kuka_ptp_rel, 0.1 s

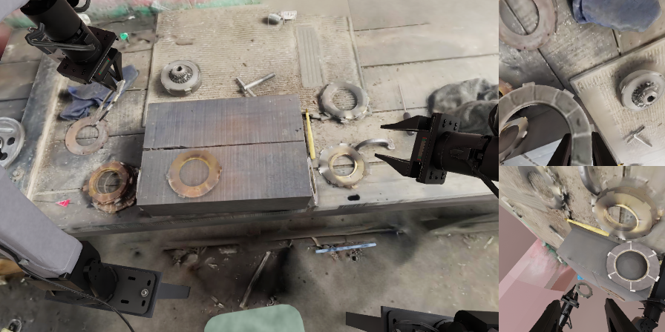R joints 6 69 43 -24 -37 100, 293 -173 152, 43 66 -62, -85 6 -53, 46. L joints 7 107 97 -74 4 -69, 372 350 151, 10 -4 -99, 97 -23 11, 20. Camera 24 2 597, 40 11 -91, 14 -99 -5

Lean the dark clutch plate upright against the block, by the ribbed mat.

L: PTP_REL {A1 2.07, A2 1.89, A3 0.69, A4 0.09, A5 2.75, A6 -0.58}
L: GRIP(14.8)
